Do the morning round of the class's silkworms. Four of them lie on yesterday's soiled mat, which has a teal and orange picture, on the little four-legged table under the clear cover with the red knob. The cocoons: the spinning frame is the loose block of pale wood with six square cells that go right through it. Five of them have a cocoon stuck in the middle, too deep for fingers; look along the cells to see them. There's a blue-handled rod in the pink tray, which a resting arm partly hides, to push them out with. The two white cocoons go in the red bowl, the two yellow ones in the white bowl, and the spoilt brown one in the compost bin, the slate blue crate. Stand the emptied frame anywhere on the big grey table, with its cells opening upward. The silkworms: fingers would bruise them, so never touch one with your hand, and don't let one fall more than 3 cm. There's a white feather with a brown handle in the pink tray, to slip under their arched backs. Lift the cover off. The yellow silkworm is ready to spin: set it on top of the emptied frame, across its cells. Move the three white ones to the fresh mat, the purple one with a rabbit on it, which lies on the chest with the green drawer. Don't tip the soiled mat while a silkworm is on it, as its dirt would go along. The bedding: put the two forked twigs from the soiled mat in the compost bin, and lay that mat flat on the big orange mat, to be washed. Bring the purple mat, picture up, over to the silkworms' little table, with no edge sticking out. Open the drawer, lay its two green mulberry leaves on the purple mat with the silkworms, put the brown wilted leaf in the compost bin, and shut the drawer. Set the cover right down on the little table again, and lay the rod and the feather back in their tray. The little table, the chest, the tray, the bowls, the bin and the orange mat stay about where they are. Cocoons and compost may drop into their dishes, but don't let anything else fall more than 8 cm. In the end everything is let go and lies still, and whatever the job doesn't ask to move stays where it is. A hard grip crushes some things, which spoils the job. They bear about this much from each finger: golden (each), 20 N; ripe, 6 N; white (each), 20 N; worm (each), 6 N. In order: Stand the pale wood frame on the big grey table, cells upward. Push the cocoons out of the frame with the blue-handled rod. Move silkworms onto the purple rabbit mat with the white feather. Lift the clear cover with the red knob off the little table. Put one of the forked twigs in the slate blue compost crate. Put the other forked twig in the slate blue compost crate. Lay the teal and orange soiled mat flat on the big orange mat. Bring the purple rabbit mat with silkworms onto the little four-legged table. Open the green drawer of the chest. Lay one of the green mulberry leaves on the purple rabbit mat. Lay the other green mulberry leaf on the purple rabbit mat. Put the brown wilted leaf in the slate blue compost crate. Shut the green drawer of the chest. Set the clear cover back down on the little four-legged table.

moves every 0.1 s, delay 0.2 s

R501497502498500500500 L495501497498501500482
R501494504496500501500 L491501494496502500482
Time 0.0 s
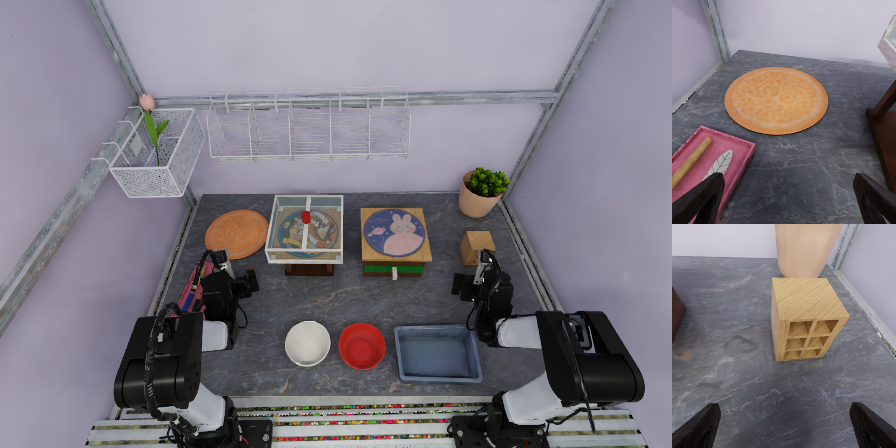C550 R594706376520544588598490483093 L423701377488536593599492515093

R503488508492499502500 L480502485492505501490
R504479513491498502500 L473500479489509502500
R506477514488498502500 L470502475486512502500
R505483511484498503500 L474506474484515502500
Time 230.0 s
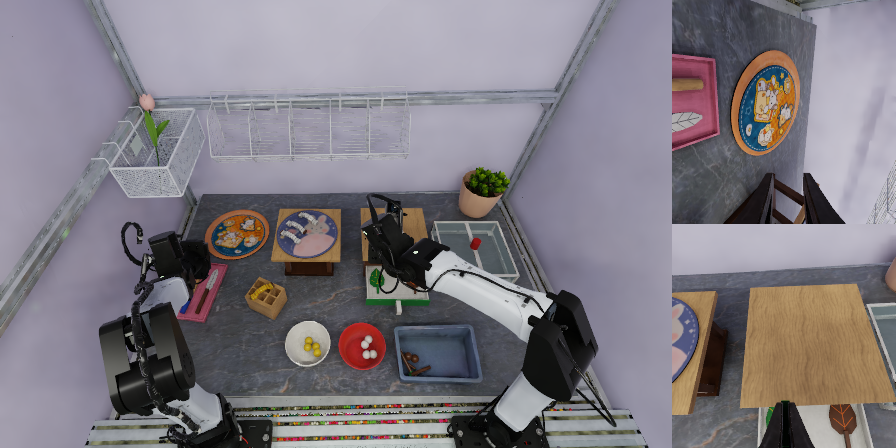C550 R526673381504563577600500494005 L406690388498554584497416554022

R468490522505498499496
R465488524507498500496
R463485527508498501496
R463485527509498501496
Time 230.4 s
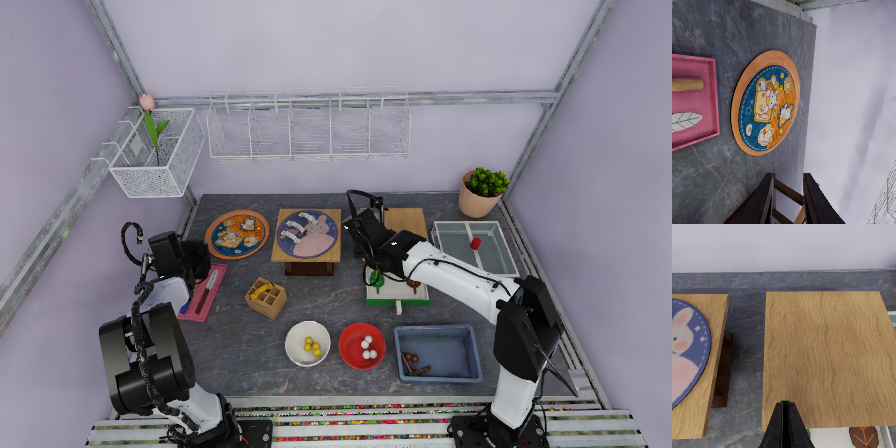C550 R517676387506563578600497495005 L406690388498554584497416554022

R462485527509497501496
R462485527509497501496
R464485525508497501496
R463485525508497501496
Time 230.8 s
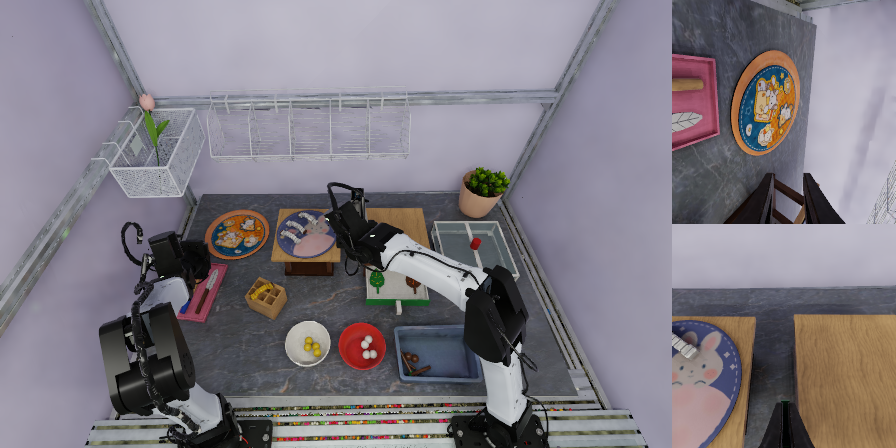C550 R507675397504557582600497497005 L406690388498554584497416554022

R463487525508497500496
R471488518506498500496
R475493514505498499496
R478496511504498498496
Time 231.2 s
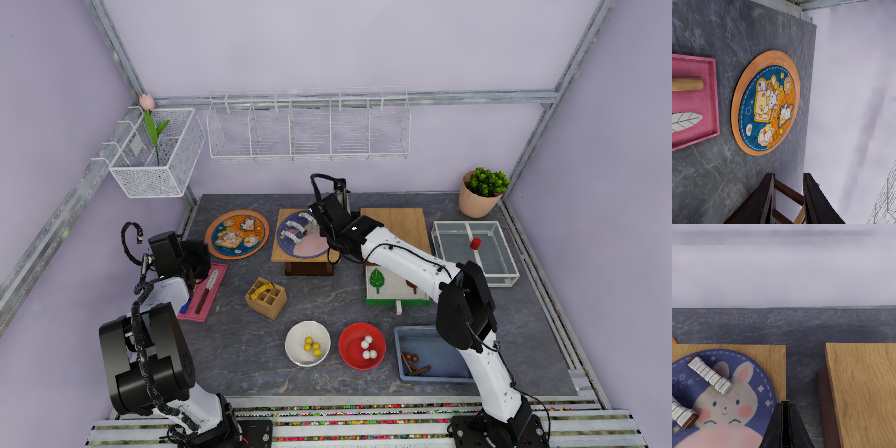C550 R496673406502551586600499498005 L406690388498554584497416554022

R482499509504498499496
R486505504502498499496
R492512500
R493513500
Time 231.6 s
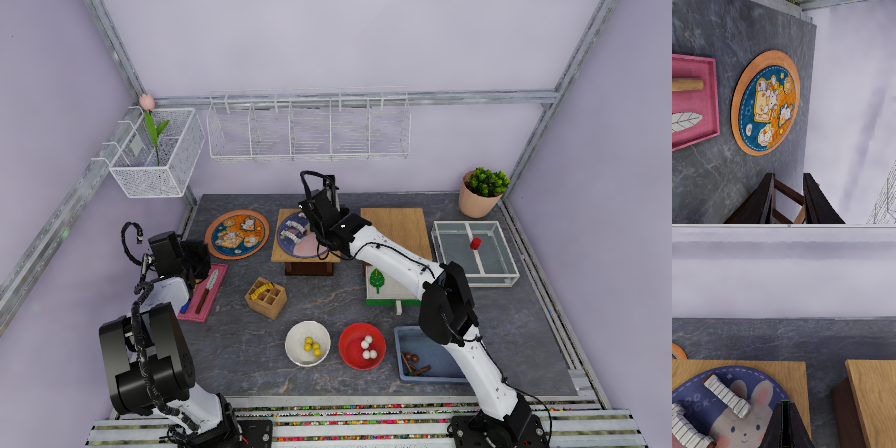C550 R491675409502549587600498499005 L406690388498554584497416554022

R493512499
R493509499
R493505499503499501496
R494506499
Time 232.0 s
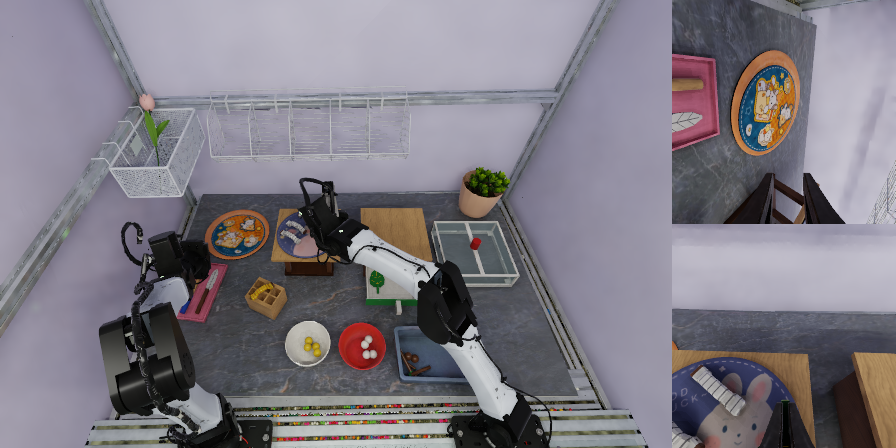C550 R491680410502549587600497499005 L406690388498554584497416554022

R494506498
R493502499
R493501498
R494502498
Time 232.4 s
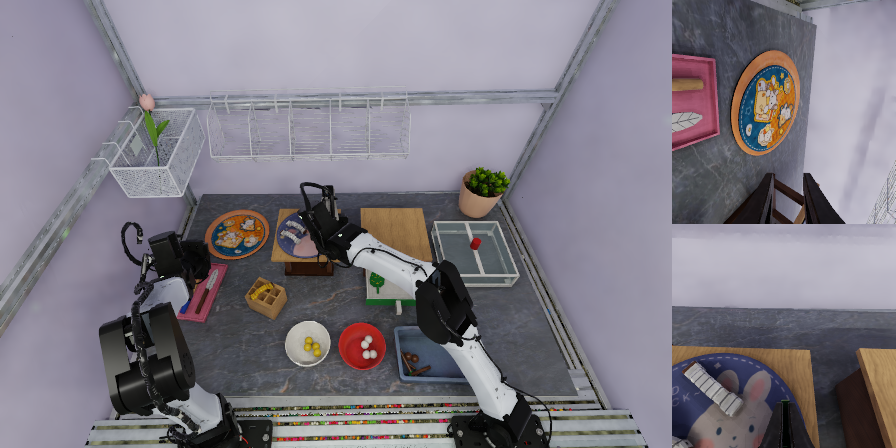C550 R491683410502549587600497499005 L406690388498554584497416554022

R494504498
R494502498
R494499498
R494498498
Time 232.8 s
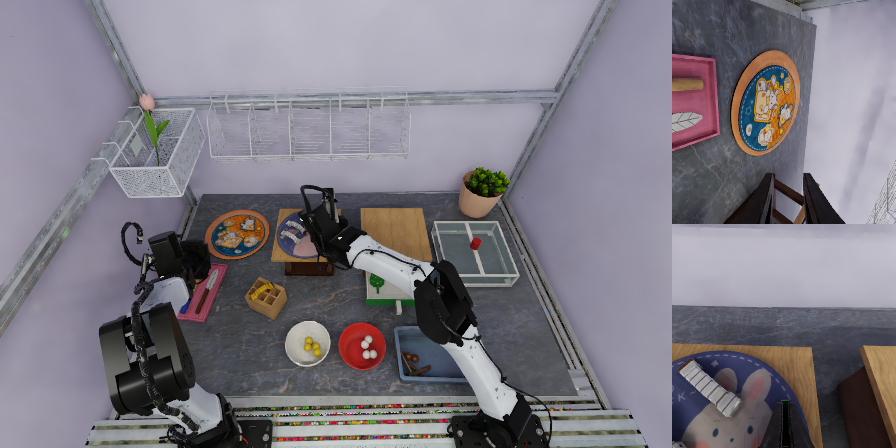C550 R491685410502549587600497499005 L406690388498554584497416554022

R494497498
R494498497
R494498497
R495498497
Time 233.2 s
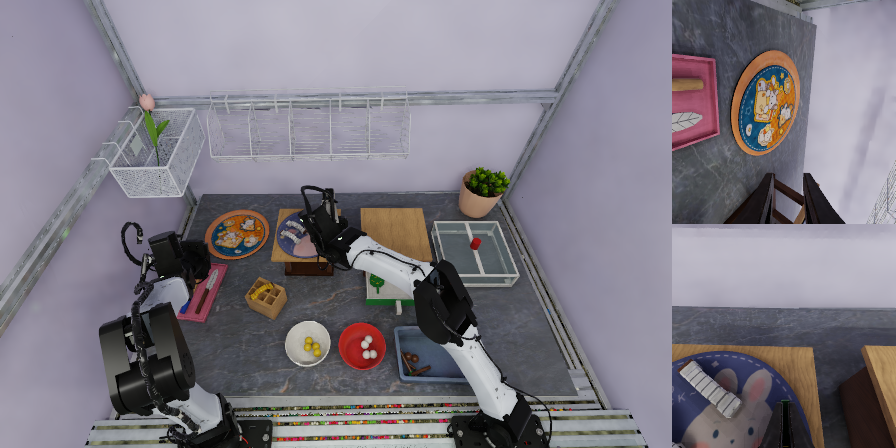C550 R491685410502548588600497499005 L406690388498554584497416554022

R497499498
hold
hold
hold
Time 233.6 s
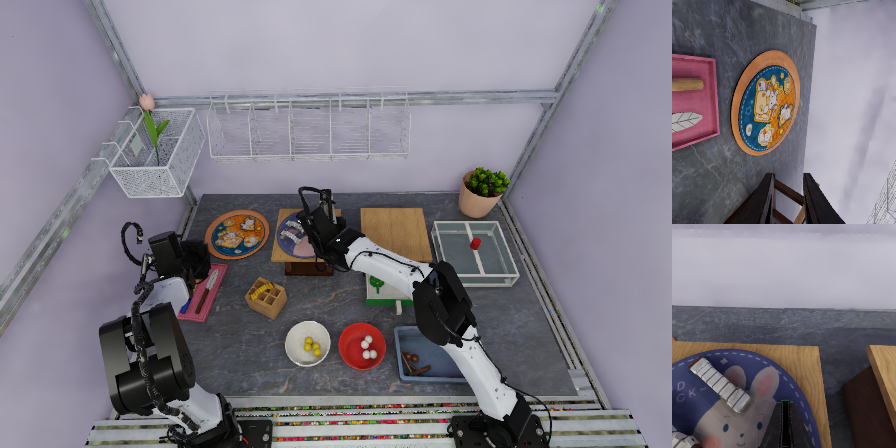C550 R489685409501547588600497500005 L406690388498554584497416554022

R501499501500500500514
R501499501500500500511
R501499501500500500508
hold
hold
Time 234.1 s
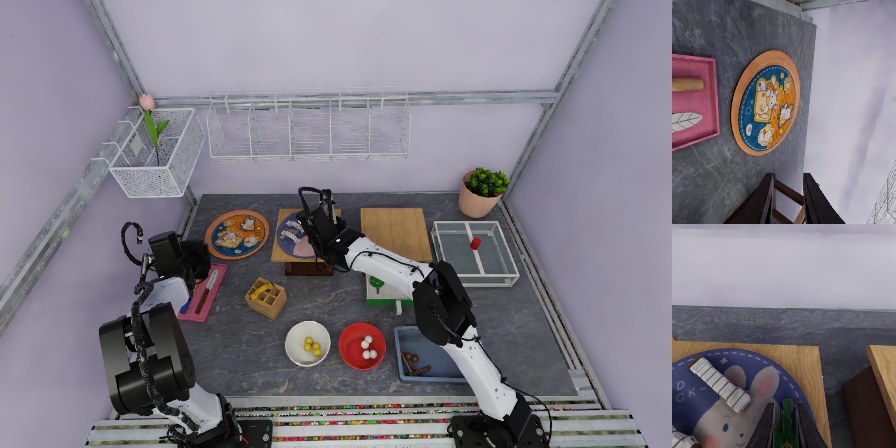C550 R489685409501547588600497501015 L406690388498554584497416554022

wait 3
R500492499
R500485497
R500475495
R500464494
R500459492
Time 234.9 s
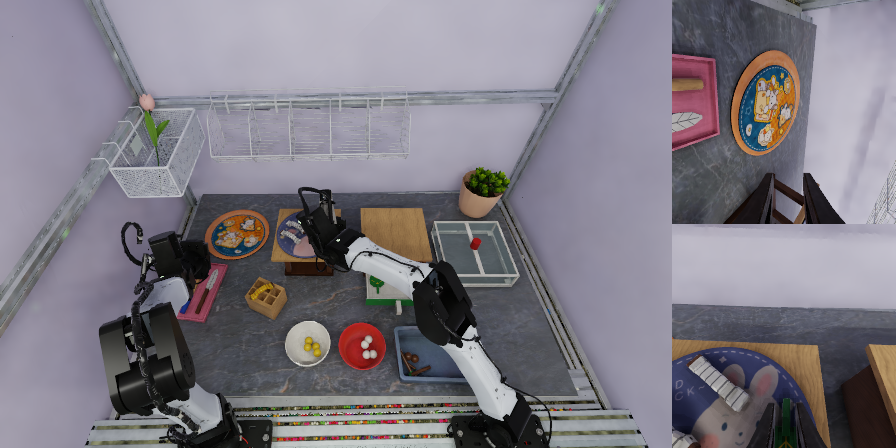C550 R490685409501548588600496501015 L406690388498554584497416554022

R501459490
R507469483498500501500
R511473477497500501500
R519481469495501502500
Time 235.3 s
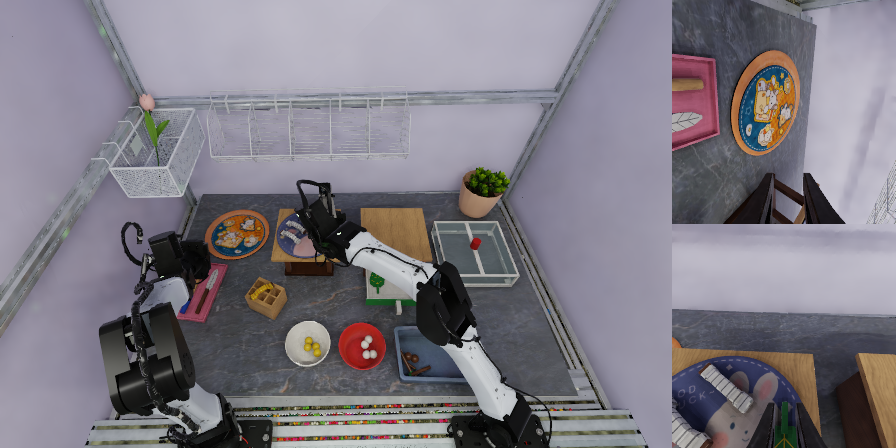C550 R490679408502549587600495501015 L406690388498554584497416554022

R524490463493501503500
R522497465492501504500
R521501465492501504509
R520503465491500505509
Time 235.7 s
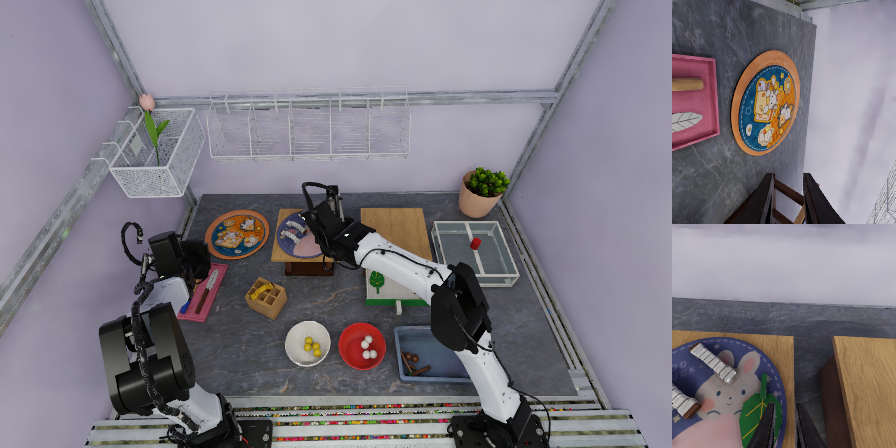C550 R498678399504554584600493499015 L406690388498554584497416554022

R522507461490500504505
R515500469493500505500
R515500469493500505500
R516502467492500505500
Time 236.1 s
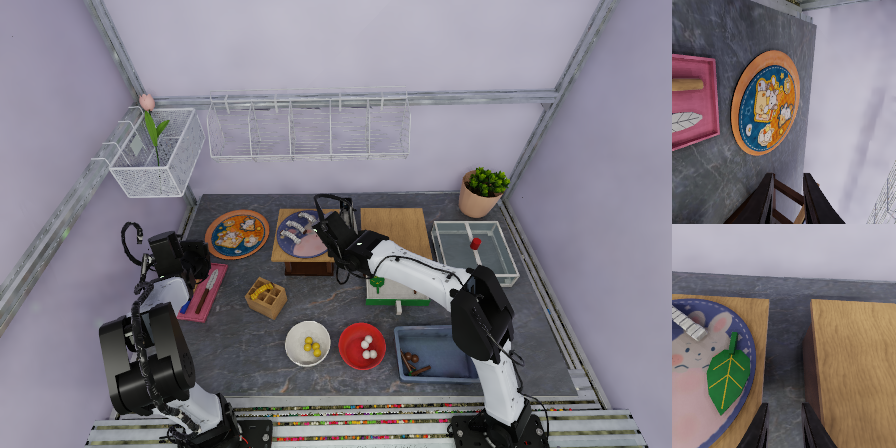C550 R506682390506562579600493498024 L406690388498554584497416554022

R522508462490500504500
R516503469492500504500
R517503468492500504500
R518506467492500504500
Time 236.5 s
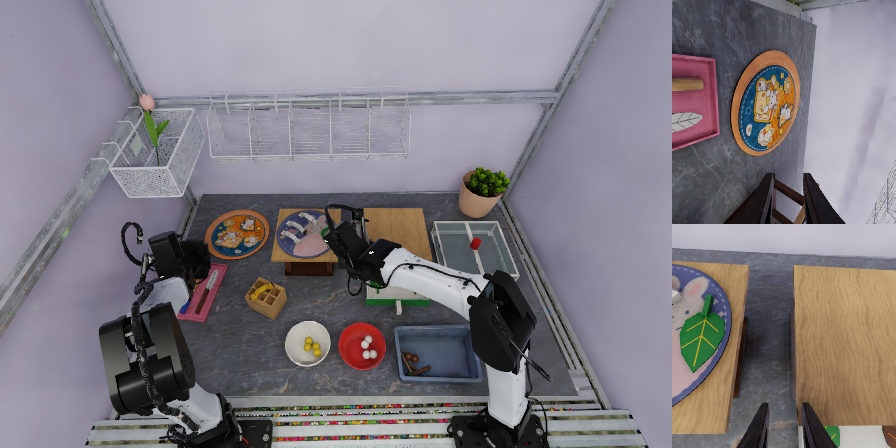C550 R512686381506567574600494498024 L406690388498554584497416554022

R523511461490501503500
R516506469492501504500
R514511473492501504500
R515519474492501504500
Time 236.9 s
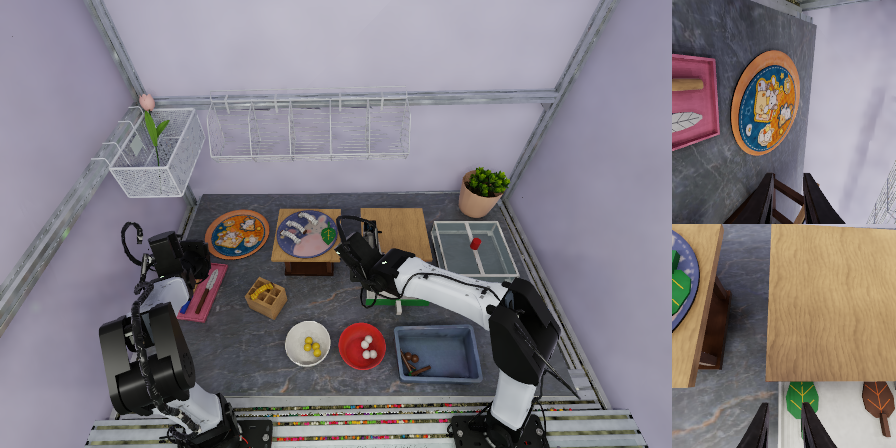C550 R519689372506573568600494497024 L406690388498554584497416554022

R513518478493501503500
R509520487495502504500
R504518496497503505500
R504518498498503505500
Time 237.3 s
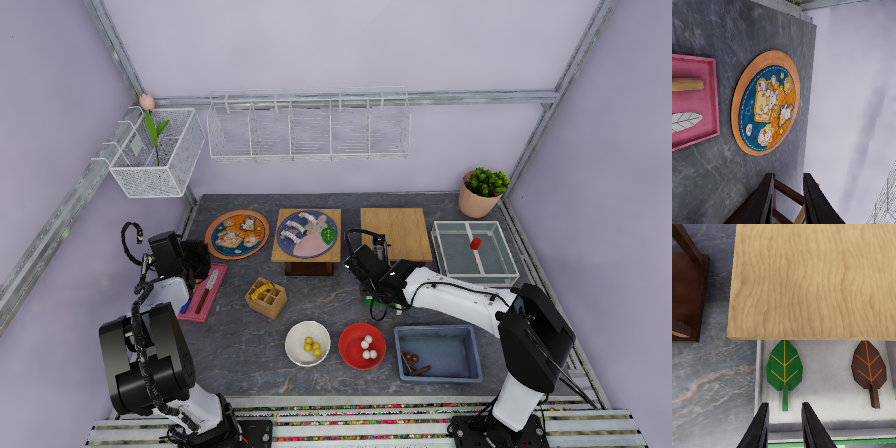C550 R524697366507577563600493497024 L406690388498554584497416554022

R502518499498502504500
R501518501498502504500
R500518502498502503500
R500518501498501502500
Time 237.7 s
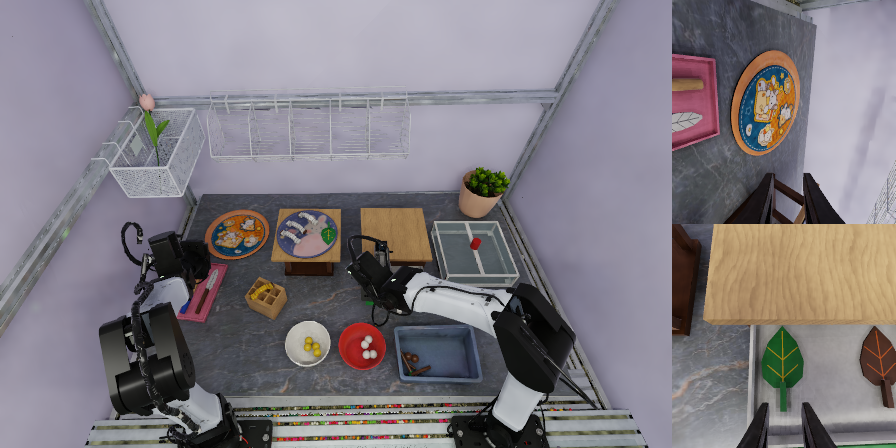C550 R524702366506578562600496496024 L406690388498554584497416554022

R501517500
R501513499
R501511499
R501512499
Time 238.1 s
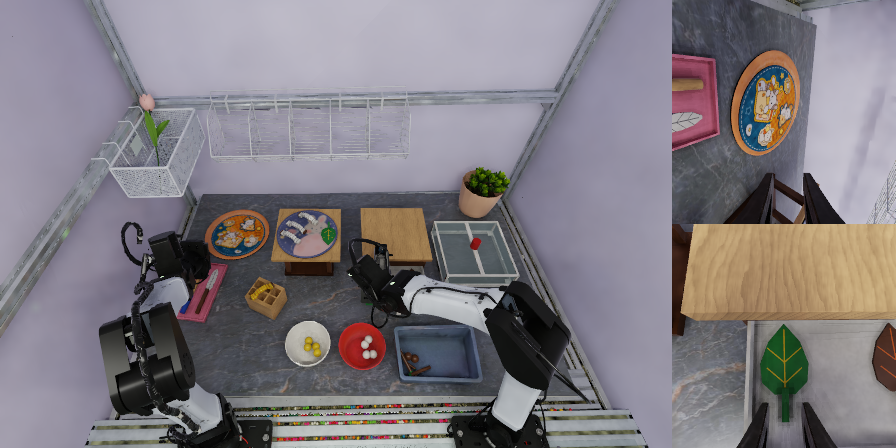C550 R524706366505578562600497496024 L406690388498554584497416554022

R502513498
R502515498
R502512498
R502509498
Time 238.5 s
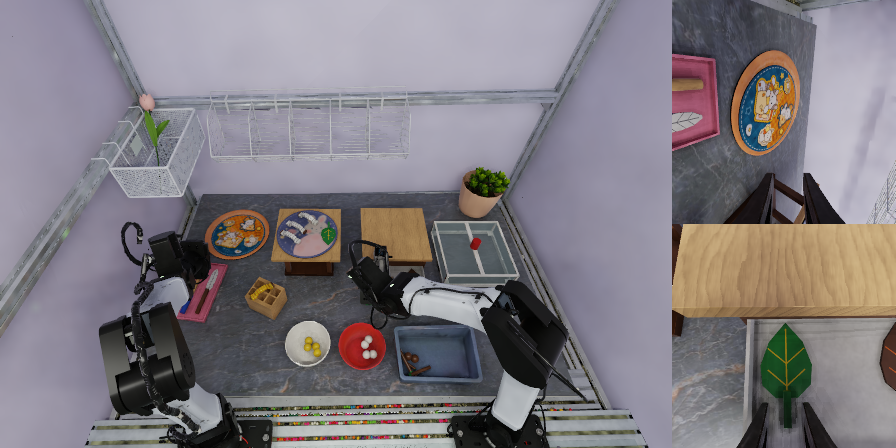C550 R524708366505578563600497496024 L406690388498554584497416554022

R502507498
R503506498
R503506497
R503506497497501500500
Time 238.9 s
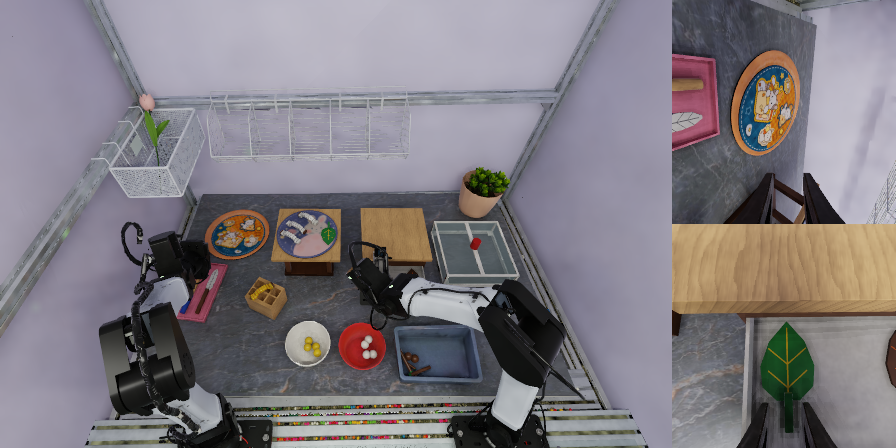C550 R524708366505577563600498496024 L406690388498554584497416554022

R503506497
R502505498
R502504498
R502502498
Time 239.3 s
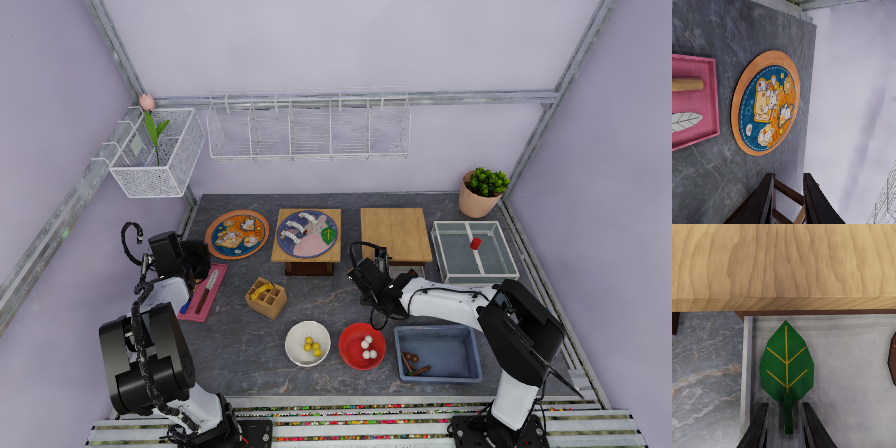C550 R524709366504578562600498495024 L406690388498554584497416554022

R502501498
hold
hold
hold
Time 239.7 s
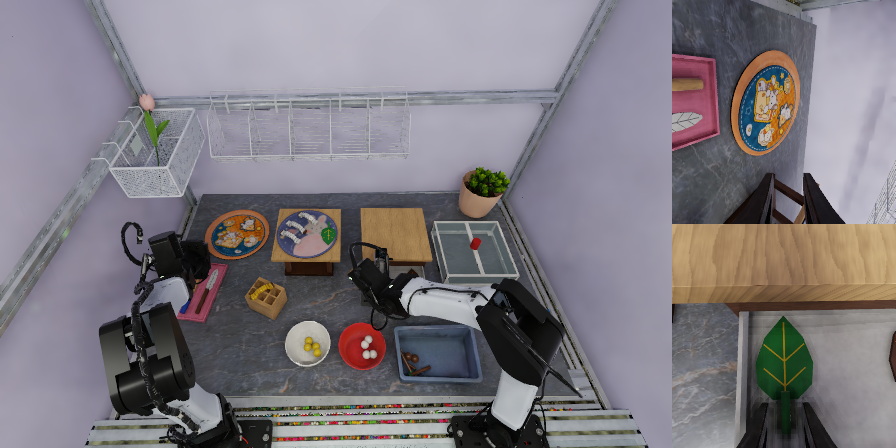C550 R524710366505579561600498495024 L406690388498554584497416554022

hold
R500499500500500500476
R500499500500500500476
R500499500500500500492
hold
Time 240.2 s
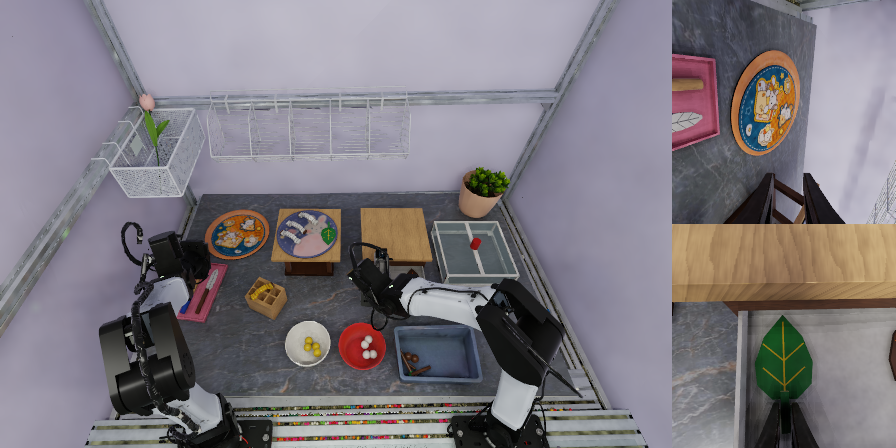C550 R524710366505579561600498495005 L406690388498554584497416554022

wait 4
R500492500
R500485500
R500477496
R499470492
R496468482503500502496
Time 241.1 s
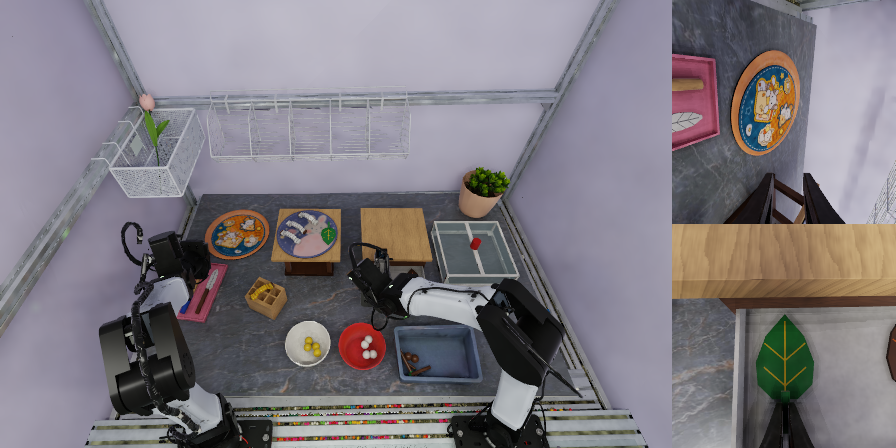C550 R525710365507580559600495495005 L406690388498554584497416554022

R494468475504500503496
R488462477504500503496
R490458484503501501496
R489444494503502500496
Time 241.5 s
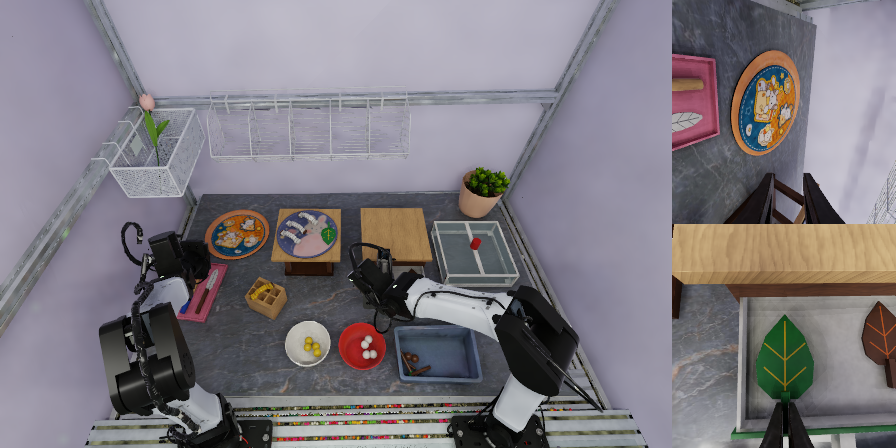C550 R524702358505581559600497496005 L406690388498554584497416554022

R484427501504502501496
R476429507506499501496
R473442511506498499496
R471471516505496496496
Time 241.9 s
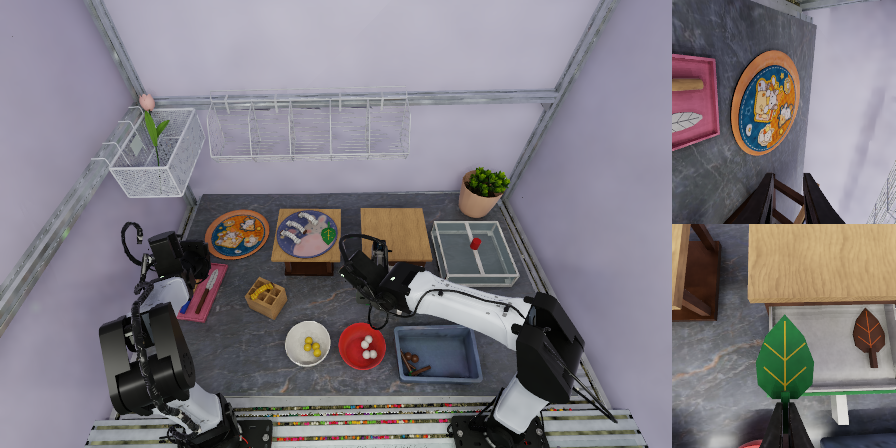C550 R518683359502579561600501495005 L406690388498554584497416554022

R469492521504494494496
R468499523505493495496
R465495526507492497496
R461488529510492499496
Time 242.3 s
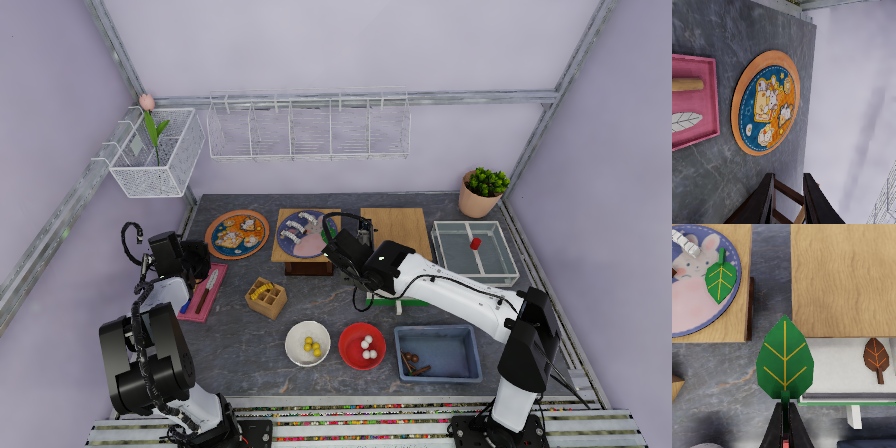C550 R509678364502578563600499499005 L406690388498554584497416554022

R458486531511492501496
R457486532512492501496
R456487532511491501496
R457487532511492501496
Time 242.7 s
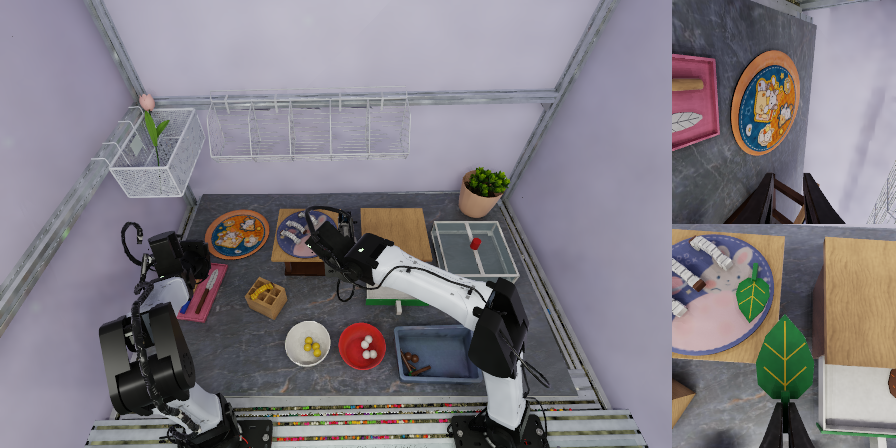C550 R498678372498575566600498506005 L406690388498554584497416554022

R456488532511492501496
R458490531511492501496
R469491523509494501496
R478496516508495501496
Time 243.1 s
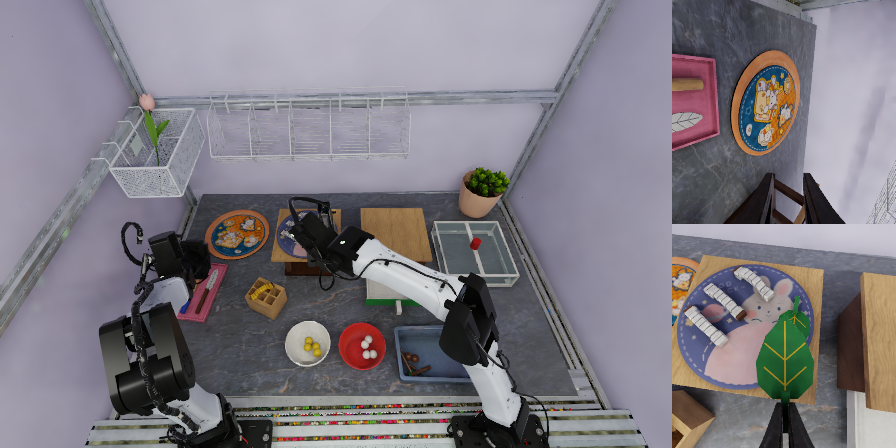C550 R486677382492570571599498513005 L406690388498554584497416554022

R483499512507496501496
R485505510506497502496
R488514509505498502496
R491515506504499501496
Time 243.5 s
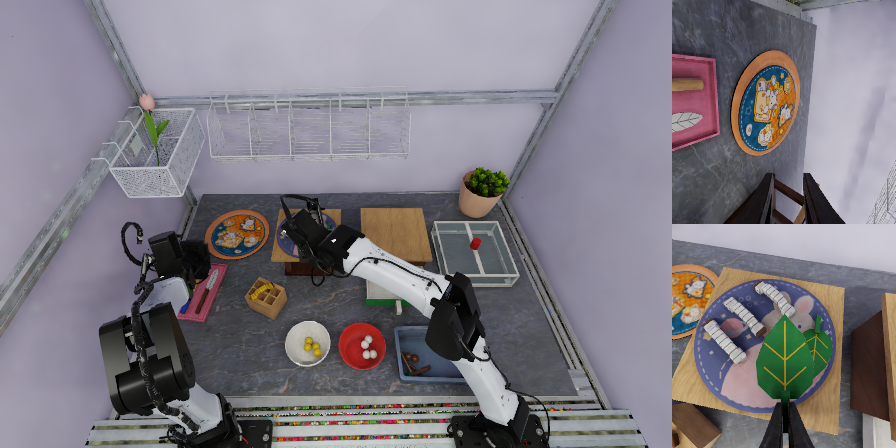C550 R482678385489568573598497517005 L406690388498554584497416554022

R491514505504499501496
R490507505505499503496
R491506506505499503496
R492506505504499502496
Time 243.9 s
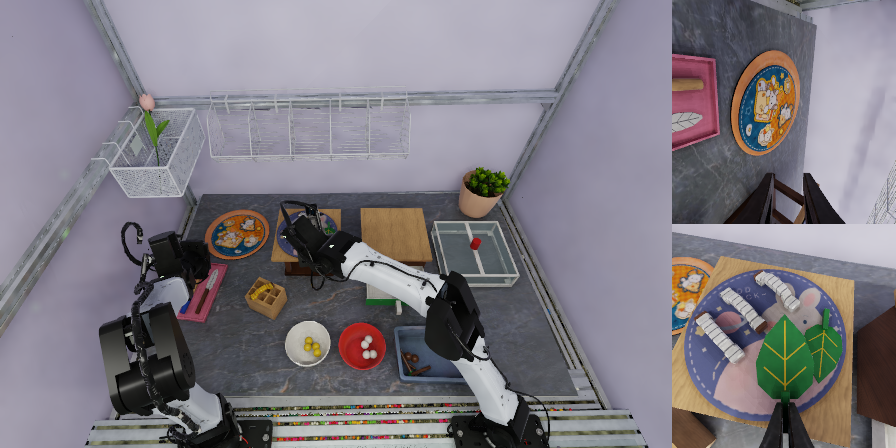C550 R482684385489568573598496518005 L406690388498554584497416554022

R492501505505499503496
R491500505505499503496
R493503504504500502496
R492500504504500503496
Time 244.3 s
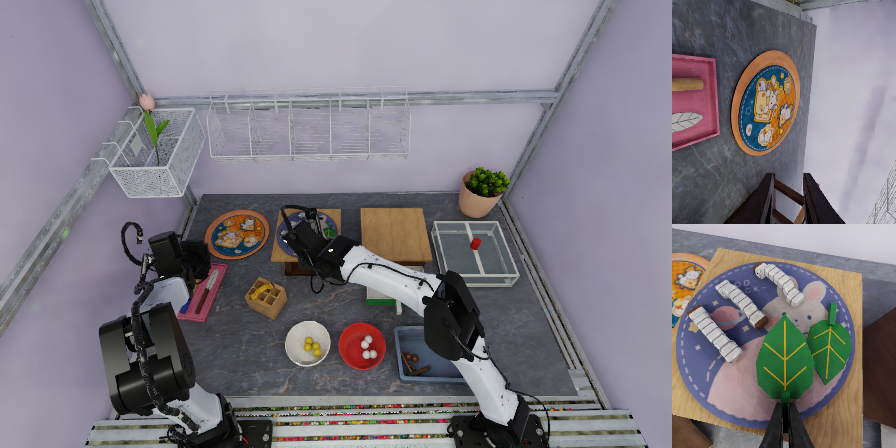C550 R482688385490568573598496518005 L406690388498554584497416554022

R492500504504500503496
R494500504504500502496
R494499504504500502496
R494497504504500502496
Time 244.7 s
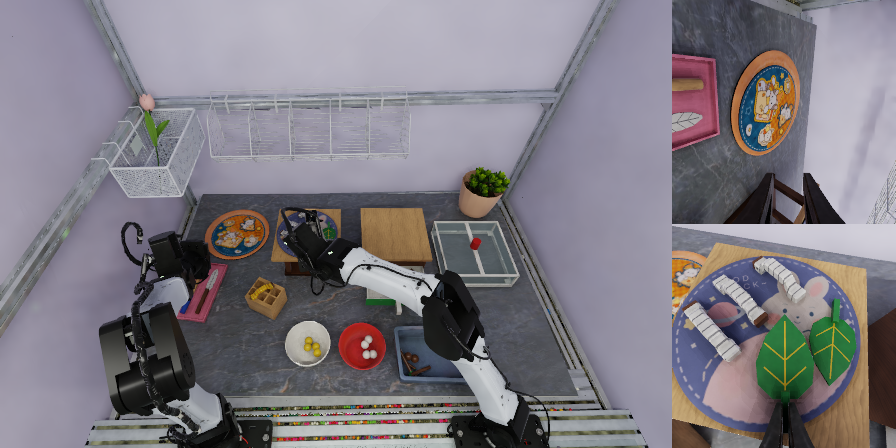C550 R481689385489568573598496518005 L406690388498554584497416554022

R494496504504500502496
R494496504504500502496
R494496504504500502496
R495497503503500501496
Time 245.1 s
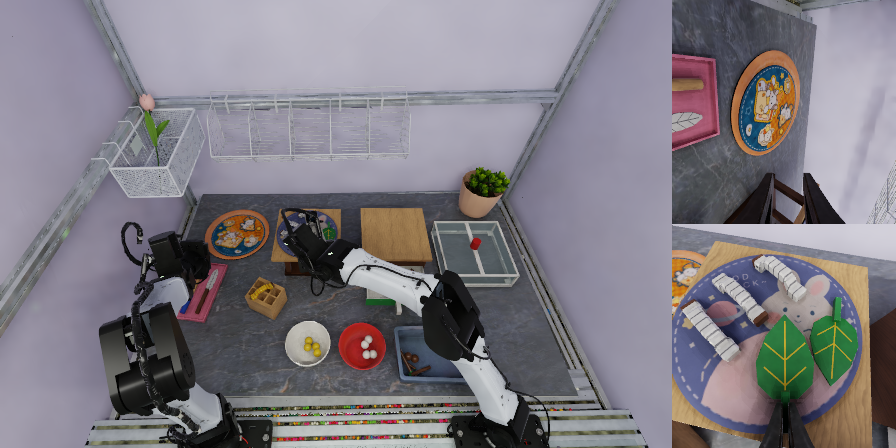C550 R481689385489567573598497518005 L406690388498554584497416554022

R497499503
R498500501
hold
hold
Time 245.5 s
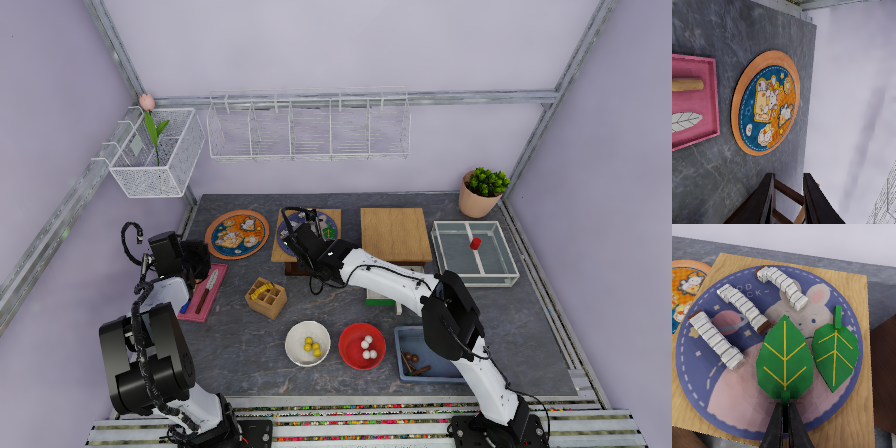C550 R480688386488565575598498517005 L406690388498554584497416554022

hold
hold
R498498499
R499498499
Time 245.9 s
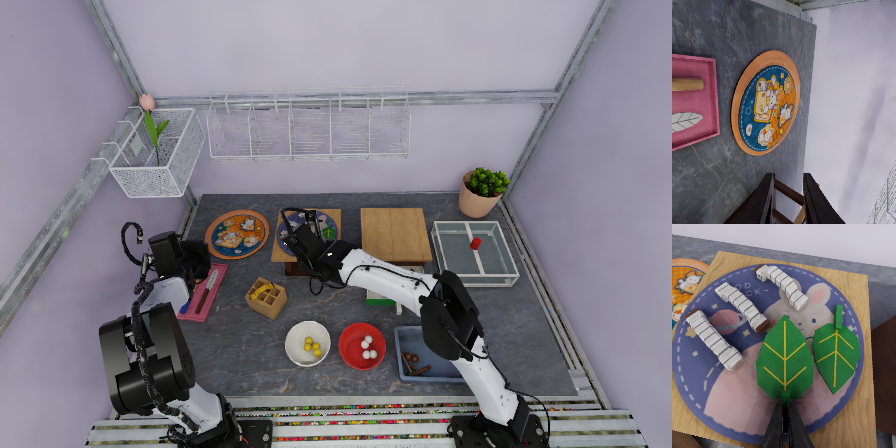C550 R480689386489565575598497517005 L406690388498554584497416554022

R499497499
R499498499
R499498499
R499498499
R499498500
R500498500
R500498500
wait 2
R500500500500500500514
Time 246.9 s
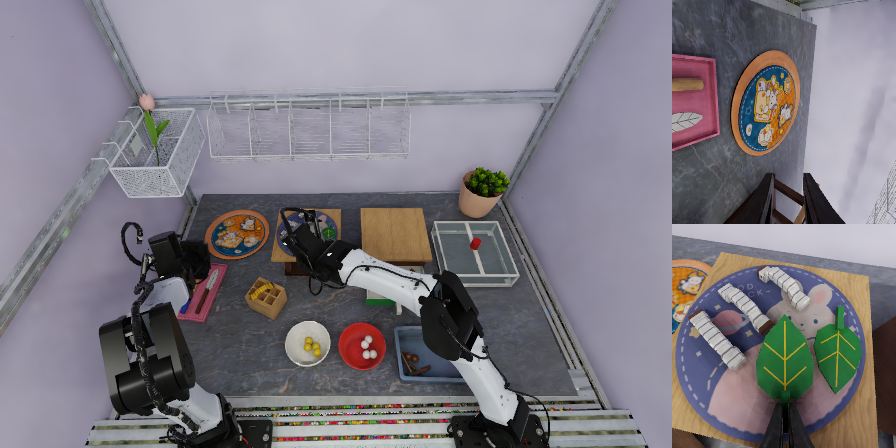C550 R480688386488565575598497518005 L406690388498554584497416554022

R501500500500500500511
R500500500500500500508
hold
hold
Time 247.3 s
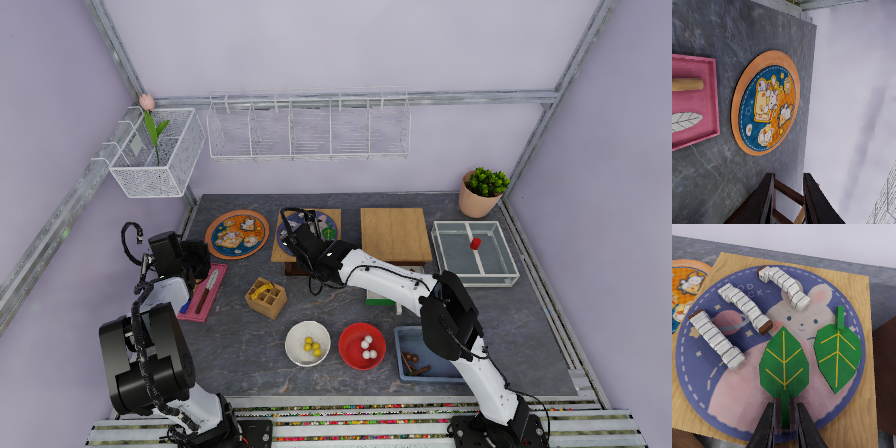C550 R480688386488565575598497518015 L406690388498554584497416554022

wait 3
R501493499
R501486497
R501476495
R502469494
R503467492
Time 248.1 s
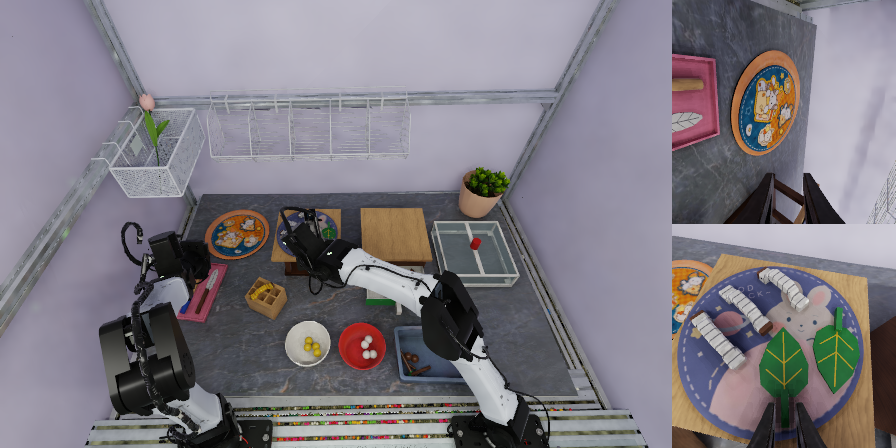C550 R480686386488565575598497518015 L406690388498554584497416554022

R506468491
R514476490
R521482490498502499500
R534489488498504500500
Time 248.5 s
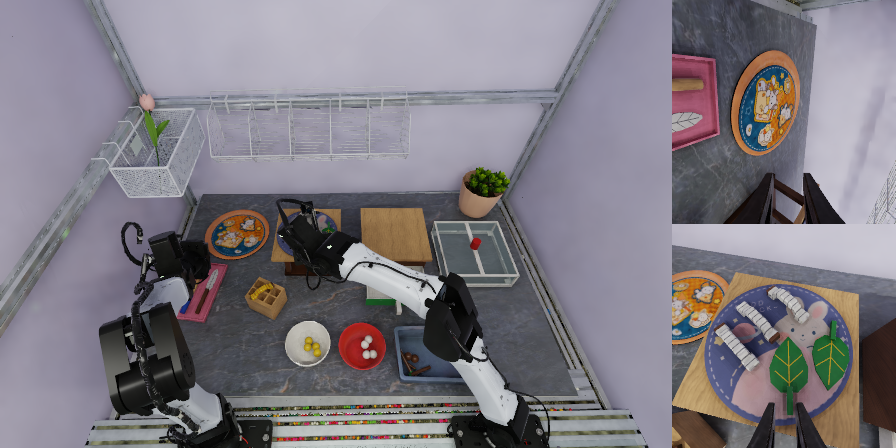C550 R479679384487565575598497519015 L406690388498554584497416554022

R544493488497505501500
R539494491498505502500
R537493495499505504500
R538496497500505505500
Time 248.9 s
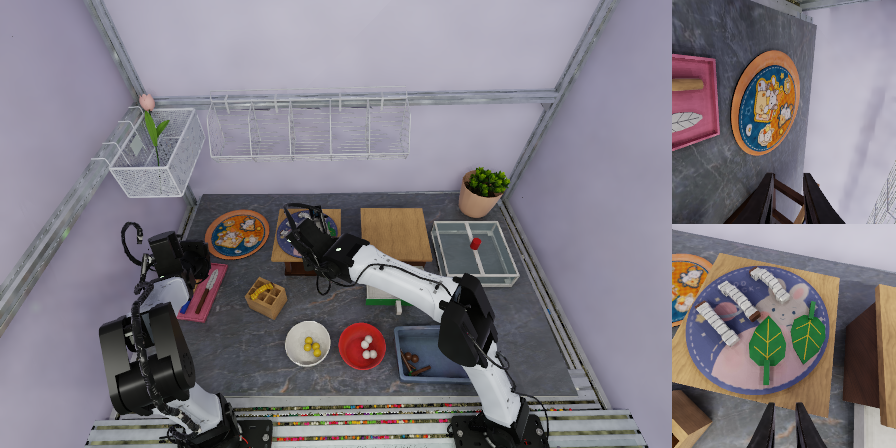C550 R489680379492569572598493518015 L406690388498554584497416554022

R542501494499505504500
R543499493498505505509
R542497493499505506509
R543499492498505506505
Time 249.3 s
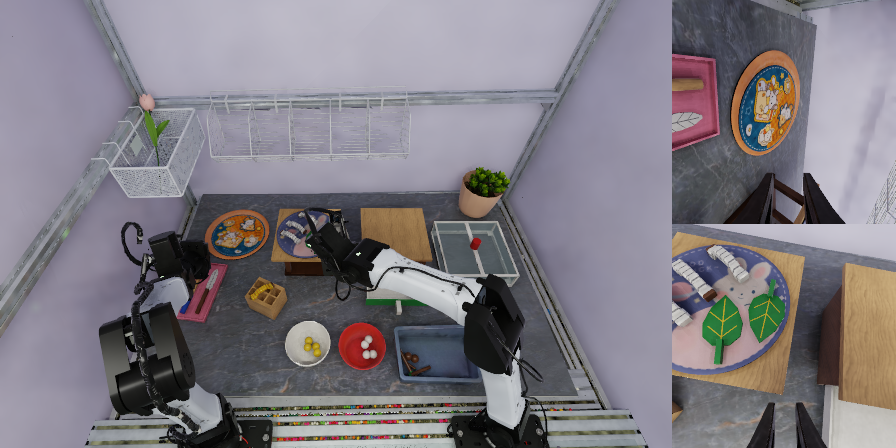C550 R501682376496570571599492513019 L406690388498554584497416554022

R532498495499504506500
R531500495499504506500
R534503493498504505500
R542506489497505504500
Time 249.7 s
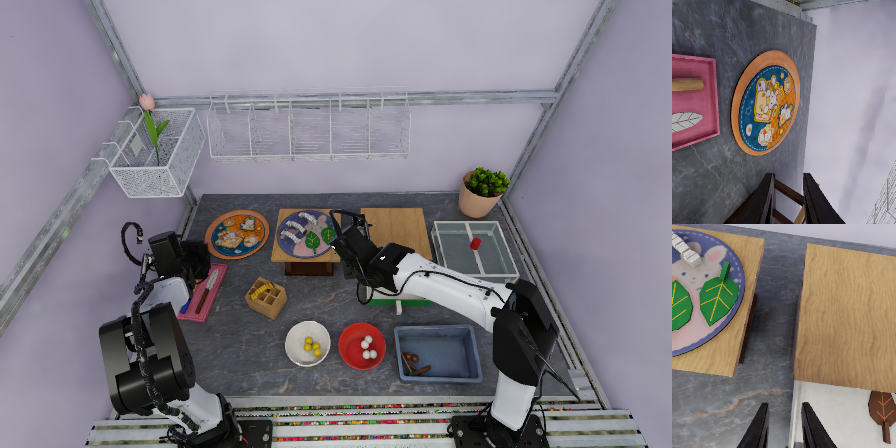C550 R513683374498571570599494509024 L406690388498554584497416554022

R533501493498504504500
R532501493499504505500
R534504492498503504500
R543509488497504503500
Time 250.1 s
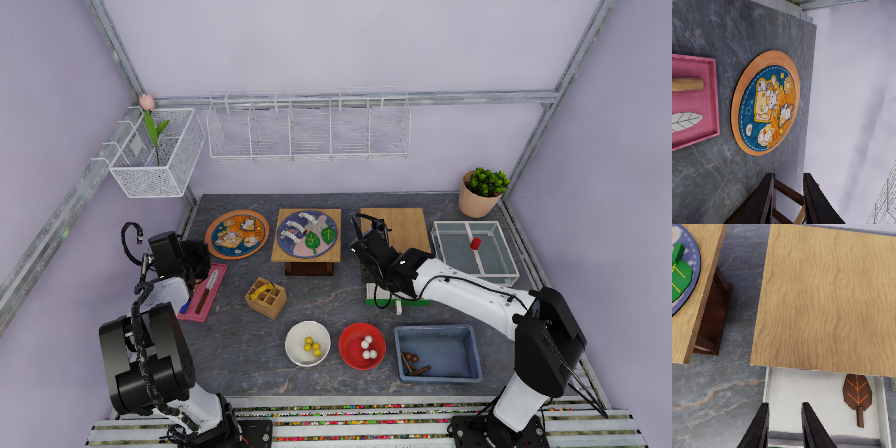C550 R523685371500573568600495505024 L406690388498554584497416554022

R533504492498503503500
R531504492499502503500
R533507491498502503500
R539511489497503502500
